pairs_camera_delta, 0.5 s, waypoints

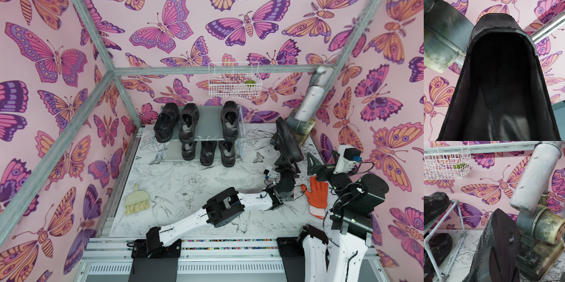R 393 48 627, -11 -74 67, 99 -7 8, 92. L 356 74 819, 24 -85 46, -72 -48 -51, 68. Camera 868, -1 -64 -77

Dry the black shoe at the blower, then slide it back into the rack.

R: position x=+0 y=+0 z=+0 rotation rx=-0.1 ry=-0.1 rz=+0.0 grip=+1 | L: position x=-48 y=-12 z=-26 rotation rx=+5.1 ry=-24.6 rz=+10.3 grip=-41
